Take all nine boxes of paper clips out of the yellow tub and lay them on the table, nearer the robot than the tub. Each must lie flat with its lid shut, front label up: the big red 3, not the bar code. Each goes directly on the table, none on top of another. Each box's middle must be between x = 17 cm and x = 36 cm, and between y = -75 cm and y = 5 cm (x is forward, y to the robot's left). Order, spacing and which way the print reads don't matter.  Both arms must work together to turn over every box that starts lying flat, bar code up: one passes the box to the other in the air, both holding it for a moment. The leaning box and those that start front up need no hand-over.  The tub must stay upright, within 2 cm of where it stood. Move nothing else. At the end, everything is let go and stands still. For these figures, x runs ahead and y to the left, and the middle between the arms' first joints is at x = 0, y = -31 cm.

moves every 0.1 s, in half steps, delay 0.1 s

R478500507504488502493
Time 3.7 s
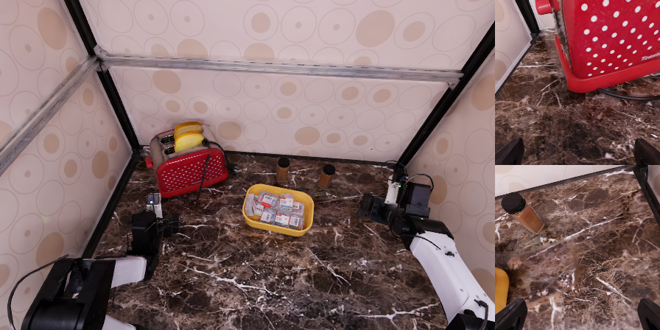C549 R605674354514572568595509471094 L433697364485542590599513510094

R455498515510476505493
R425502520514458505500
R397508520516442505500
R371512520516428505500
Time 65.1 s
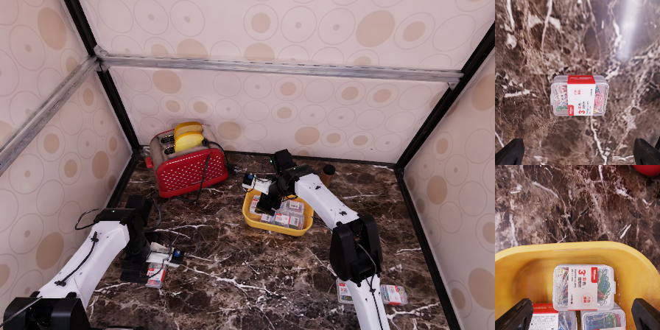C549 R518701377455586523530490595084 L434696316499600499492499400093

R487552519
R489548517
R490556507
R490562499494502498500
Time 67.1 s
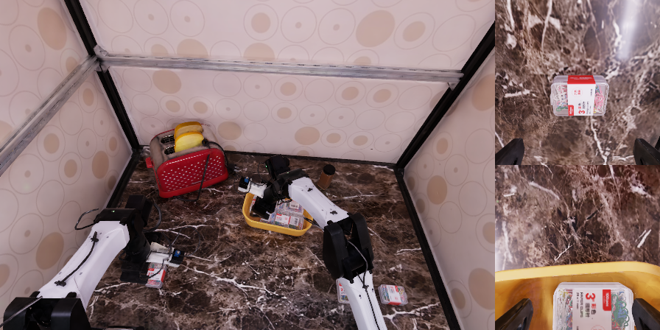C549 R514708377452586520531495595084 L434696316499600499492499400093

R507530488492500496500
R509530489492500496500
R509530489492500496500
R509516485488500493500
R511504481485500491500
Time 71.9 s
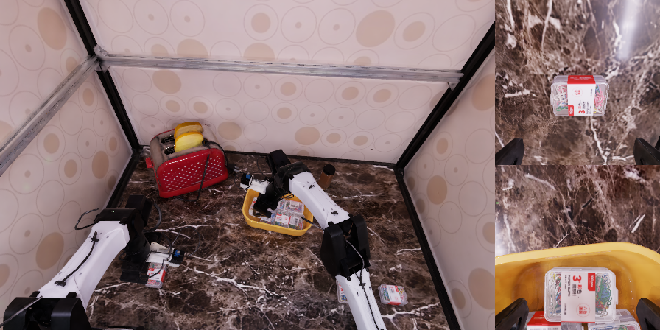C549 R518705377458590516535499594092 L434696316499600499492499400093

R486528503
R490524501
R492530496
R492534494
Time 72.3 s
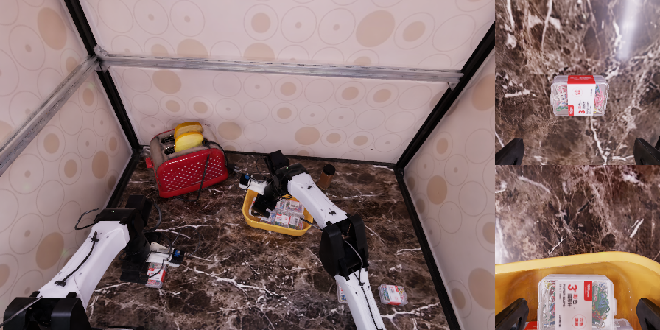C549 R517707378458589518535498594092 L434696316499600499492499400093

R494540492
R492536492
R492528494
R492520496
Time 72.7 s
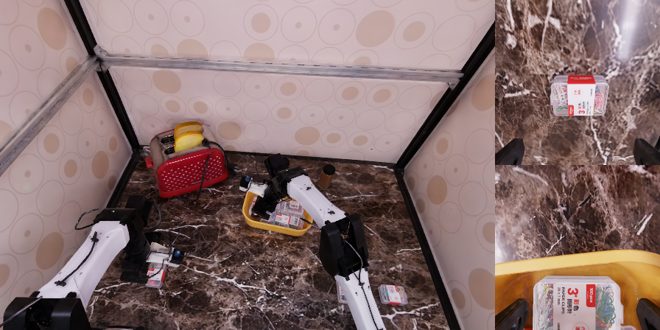C549 R517710378458589517535498594092 L434696316499600499492499400093

R492512498
R492512496
R492512494
R492514494
R492514494
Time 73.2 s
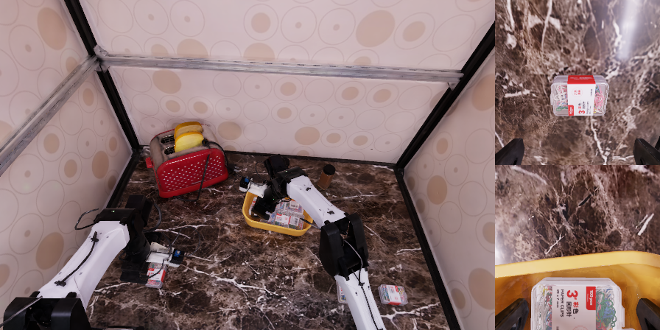C549 R516711378458589518535498594092 L434696316499600499492499400093

R496512496
R500512496
R504508498
hold
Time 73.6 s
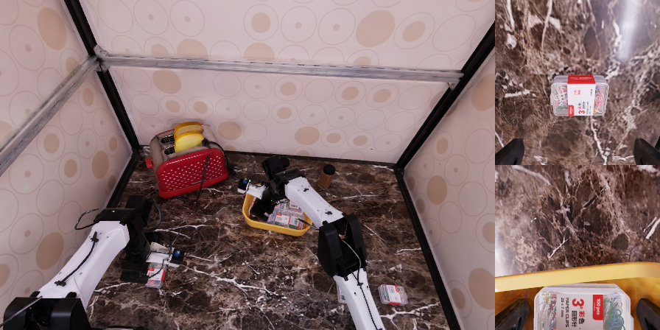C549 R515712377458589517535498594092 L434696316499600499492499400093

hold
hold
hold
R502498502500500500460
R502498502500500500460
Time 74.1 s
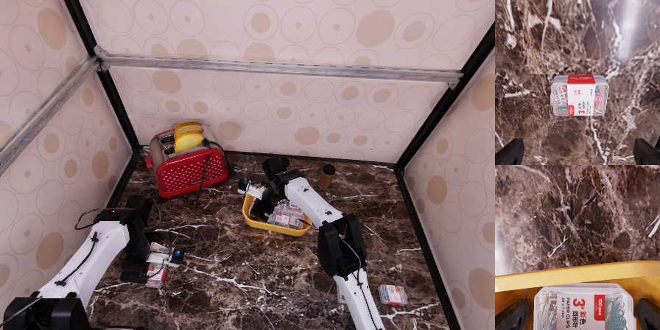C549 R516712377459590517535499594083 L434696316499600499492499400093

R502498500500500500460
R502498500500500500460
R502498500500500500460
R502498500500500500460
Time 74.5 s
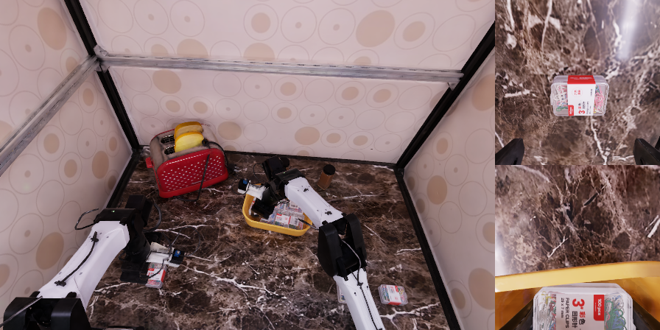C549 R516712377459589517535498594068 L434696316499600499492499400093

R500486494498500500490
R501476490496500498490
R499460488
R499442490
R503426482
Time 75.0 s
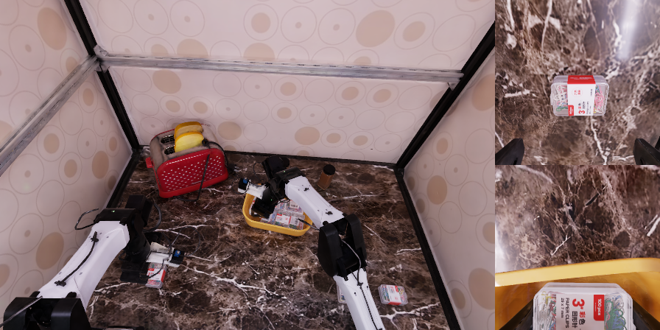C549 R516710377459590516535499594068 L434696316499600499492499400093

R510412473
R519394457502500502490
R527366446
R538352436508496506490
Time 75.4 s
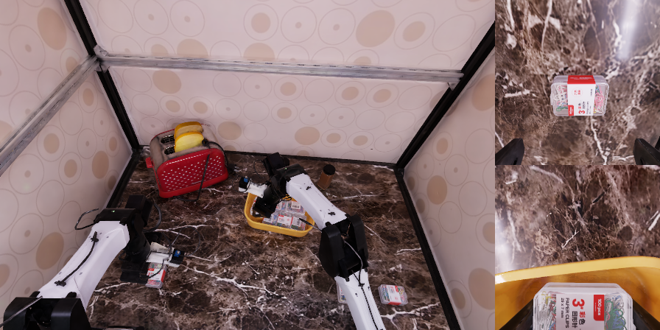C549 R517706373460591513535502594068 L434696316499600499492499400093

R544352437513492509490
R550388429513488509490
R557420423513486509490
R563446414511486509490
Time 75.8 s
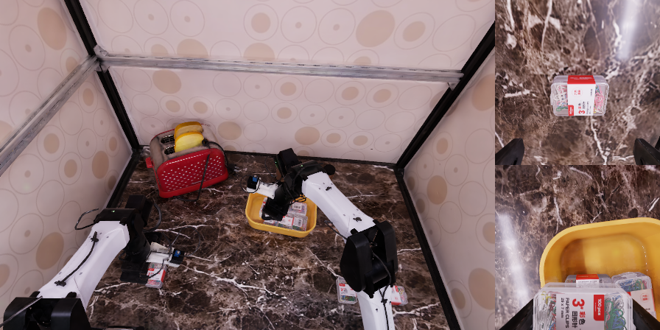C549 R525690361460591512533502594068 L434696316499600499492499400093

R564456406511484509490
R569456392513482511490
R575454384513480513490
R580456375513478513490
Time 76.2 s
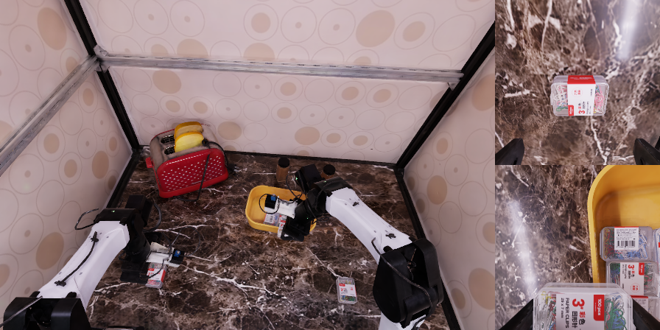C549 R539690342461592508529504596068 L434696316499600499492499400093

R582462371511476513490
R578468374511476511490
R574474376509476511490
R558492401513476509490
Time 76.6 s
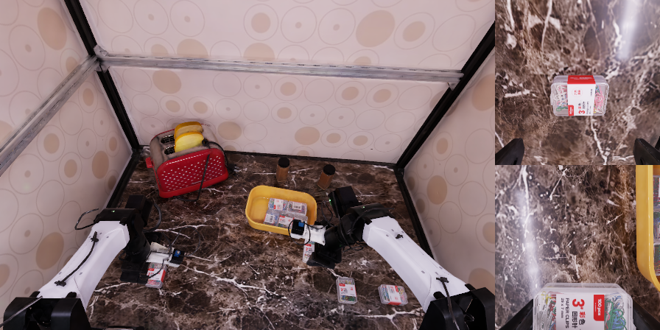C549 R555687323459591508523502597068 L434696316499600499492499400093

R545508425515478509490
R525542449515478509490
R516564469516478507490
R505572486516482507490
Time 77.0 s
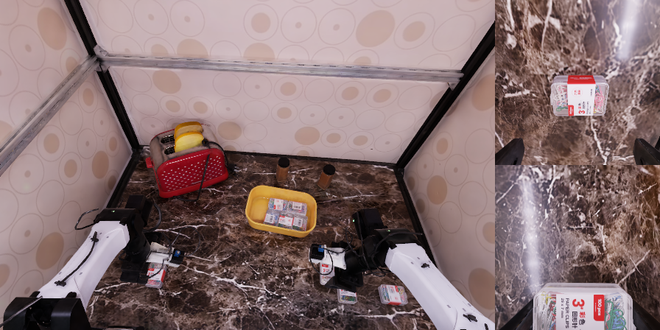C549 R564693310458591507517500599068 L434696316499600499492499400093

R498568500518486507490
R493558510515490509490
R491554511511494509490
R490544505508494508490
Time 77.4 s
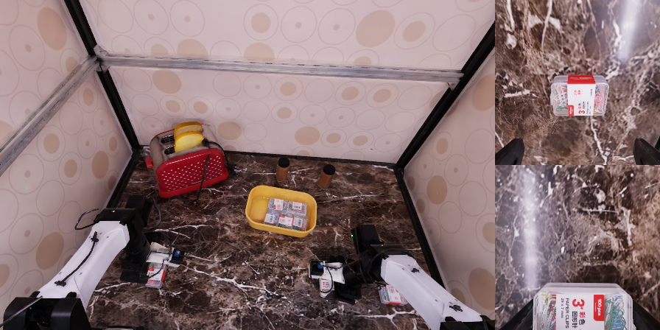C549 R566706307458591506512499599068 L434696316499600499492499400093

R490538497504496508490
R490518497504496508490
R490504499506496508490
R490492503506496508490
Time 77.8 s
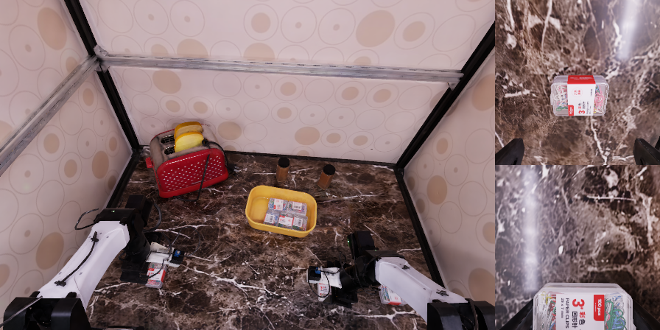C549 R566713307458591505511500599068 L434696316499600499492499400093

R490492499504498508490
R490492495502498508490
R490492495502498508490
R492494496502498506490
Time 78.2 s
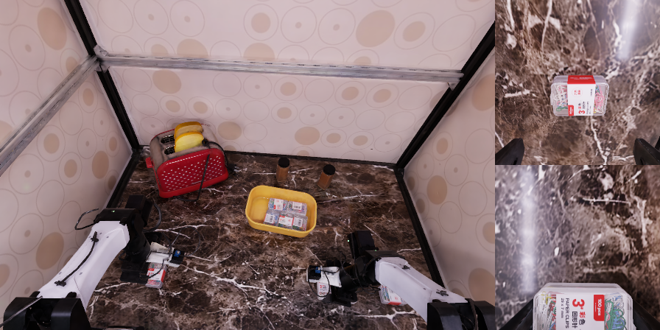C549 R565713307457590506511498599068 L434696316499600499492499400093

R494494498
R496494500
R498494500
R500496500
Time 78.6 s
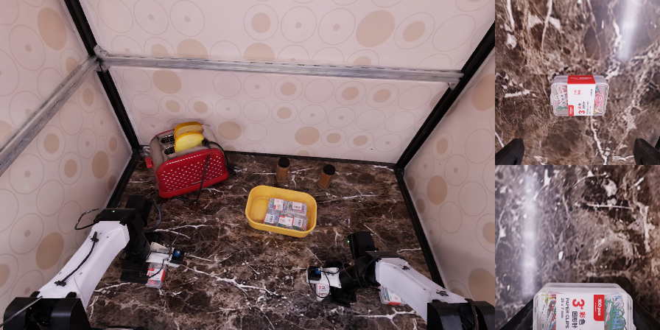C549 R564713307455589506510499600068 L434696316499600499492499400093

hold
hold
hold
hold
R500500498500500500528
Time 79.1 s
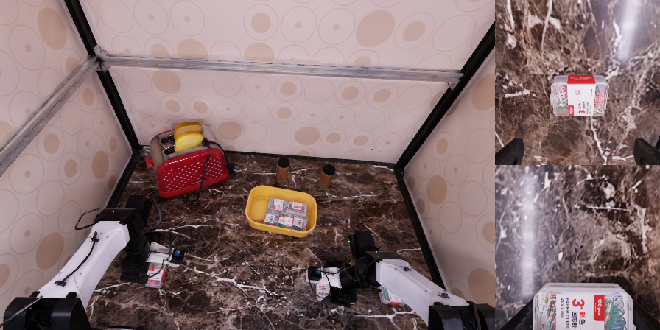C549 R564712307455589506510498599068 L434696316499600499492499400093

R500500498498500500528
R502496494498500500524
R502492492496500500500
R505480488494500500500
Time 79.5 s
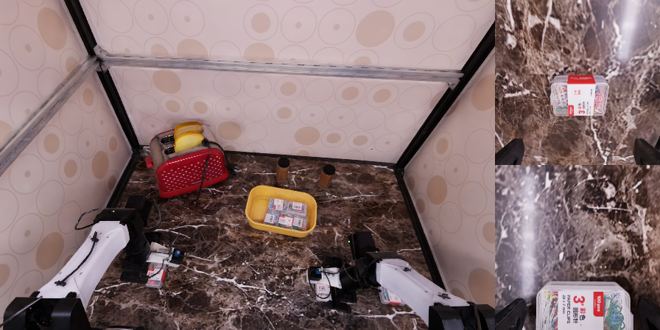C549 R564712306455589506510498599094 L434696316499600499492499400093

R507468486492500500500
R508450498496500500500
R507436510500500498500
R500428536504518496500
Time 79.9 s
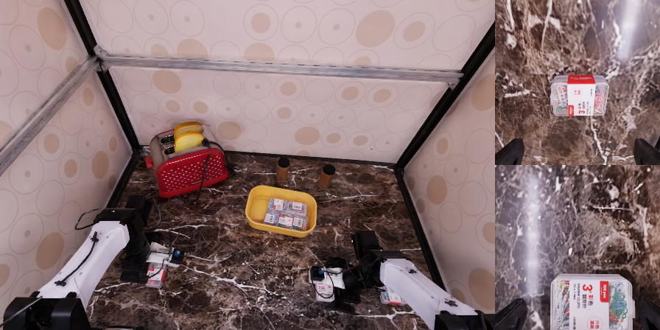C549 R565708305455589505510500599094 L434696316499600499492499400093

R493428552504536494500
R482426573500560492500
R473424587499576490500
R468432602499588490500
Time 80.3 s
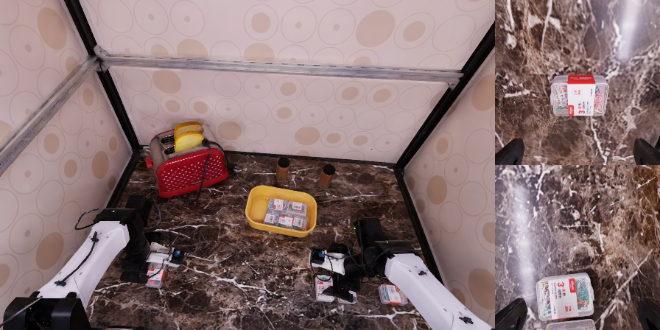C549 R563696313457589515525496597094 L434696316499600499492499400093

R469440614501596490500
R468464624500602492500
R466484634500606492500
R464498634498608492500
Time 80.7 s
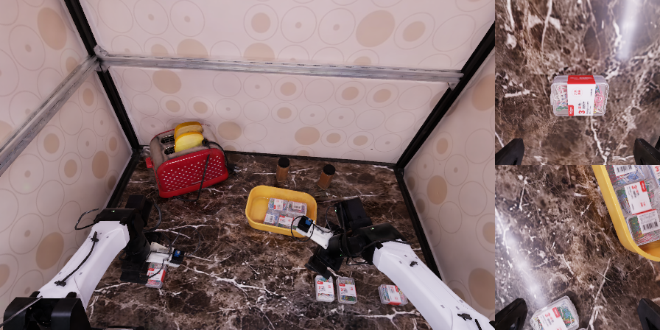C549 R555687326468590528559496581094 L434696316499600499492499400093

R462500636500608492500
R462496634504606492500
R462494630507606490500
R465496616505598490500
